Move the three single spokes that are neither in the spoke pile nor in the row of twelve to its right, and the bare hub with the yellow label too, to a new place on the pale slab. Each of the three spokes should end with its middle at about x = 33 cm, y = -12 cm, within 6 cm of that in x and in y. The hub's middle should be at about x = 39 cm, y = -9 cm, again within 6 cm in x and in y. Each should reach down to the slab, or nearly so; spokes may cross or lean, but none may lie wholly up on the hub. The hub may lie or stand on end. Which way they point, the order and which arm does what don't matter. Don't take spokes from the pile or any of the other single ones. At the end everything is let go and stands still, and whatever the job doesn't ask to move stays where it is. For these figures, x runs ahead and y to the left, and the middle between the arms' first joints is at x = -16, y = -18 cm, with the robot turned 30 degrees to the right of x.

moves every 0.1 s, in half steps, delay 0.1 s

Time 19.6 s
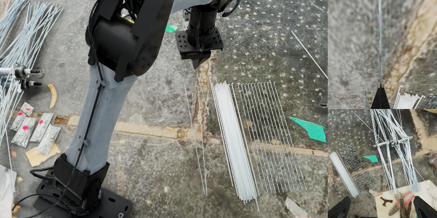C561 R593595307517589543592502460095 L518662377499600497598502518001

L501490506
L500504500
L499508498
L500508500
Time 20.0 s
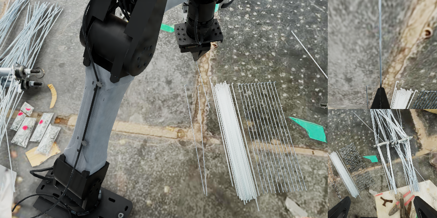C561 R593595307517589543592502460095 L518658379500600499598500518001

L500508500
L500508500
L500508500
L500508500
L500508500
L500508500
L498508501
L484490507500490500499
L466472513500482500499
L442468522500474500499
L419466530500466500499
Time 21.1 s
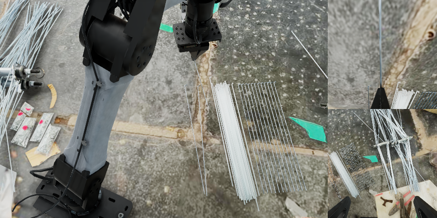C561 R593595307517589543592502460095 L516658380499600499598501521001

L416468529502464499499
L417468526504464498499
L419468521504464498499
L422472517504466498499
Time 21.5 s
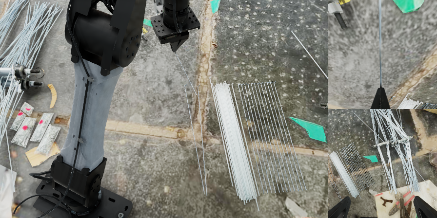C561 R593595307517589543592502460095 L504657385499600498593502535001

L420478518502462499499
L420480518502458499499
L423488519502454499499
L423496519504450498499
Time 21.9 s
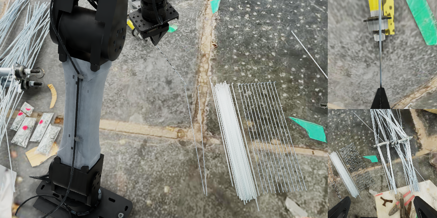C561 R593595307517589543592502460095 L490657390499600498584502554001

L434516514504450498499
L447530513502452499499
L466528511504462498499
L481530511504470498499
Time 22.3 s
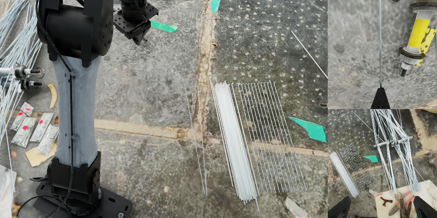C561 R593595307517589543592502460095 L480659393500600498570502572001

L488538503502476499499
L491540500500480500499
L491538500499484498499
L492532501500486500499
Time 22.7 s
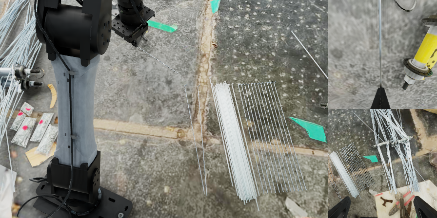C561 R593595307517589543592502460095 L479664394500600499563501578001

L491528500500486500499
L492522497499488498499
L492522497497490499499
L492524497497492499499
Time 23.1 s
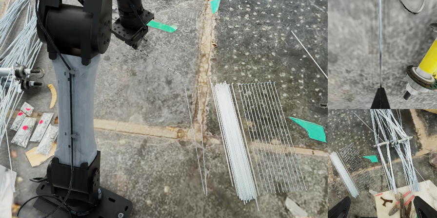C561 R593595307517589543592502460095 L478666394500600500560500580001

L493526494497494499499
L495520494497494499514
L495514494497494499514
L495512494497494499511
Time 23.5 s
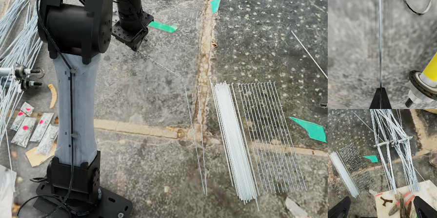C561 R593595307517589543592502460095 L478668394500600500559500581008

L495510494497494499500
L494510492497494499500
L495508494
L496506495
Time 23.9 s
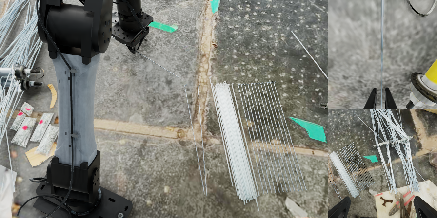C561 R593595307517589543592502460095 L478669394500600500558500581014

hold
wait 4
L504486498
L502474499
L514452487500510500500
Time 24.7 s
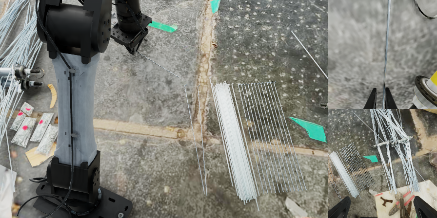C561 R593595307517589543592502460095 L477670394500600499557501582014

L525430478500520500500
L545428462502530499500
L564426452506536499500
L573436443508540499500
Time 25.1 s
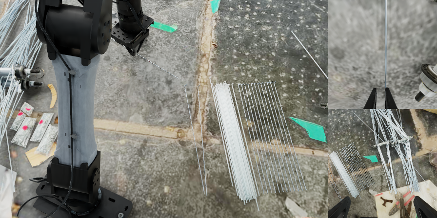C561 R593595307517589543592502460095 L480666390500600496562503579014

L572456435504540498517
L567470435504538498517
L564476438504538498509
L568474441507544497500
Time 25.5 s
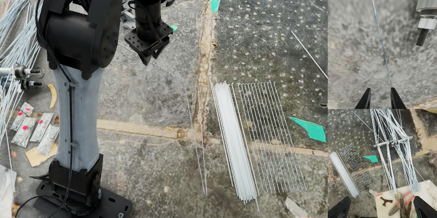C561 R593595307517589543592502460095 L490663379499600495575504566030

L571470448509548496500
L571470448510552493500
L571472448510554493500
L570482446508554494500
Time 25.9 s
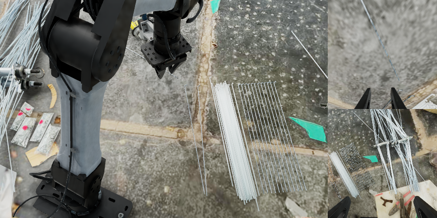C561 R593595307517589543592502460095 L500663368498600495588504547031

L567486450508554494500
L551486468508540494500
L538496478508532494500
L532502488508526494500
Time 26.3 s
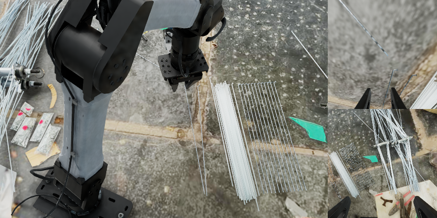C561 R593595307517589543592502460095 L508664360497600495596504527031

L527508488508522494500
L529506491508520494500
L524508496508516494500
L519508503506512495500
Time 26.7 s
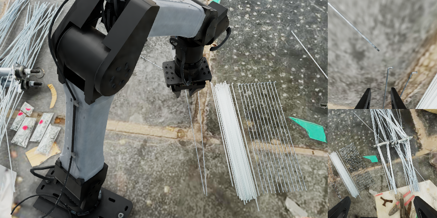C561 R593595307517589543592502460095 L511667357498600496598503518031

L514508502505510496500
L514508502505508496500
L512512501504508498500
L511514500502506499500
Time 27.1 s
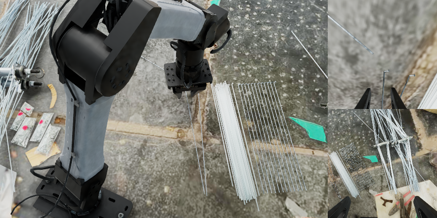C561 R593595307517589543592502460095 L511669358499600498599501516031

L511514500502506499500
L510512498502506499500
L507510497502506499500
L507510497502506499500
L507512497502506499500
L507510497502506499500
L507510497502506499500
L507512497502506499500
L507512497502506499500
L507510497502506499500
L507512497502506499500
L507510497502506499500
L507510497502506499500
L507510497502506499500
L507508497502506499500
L507506497502506499500
L507506497502506499469
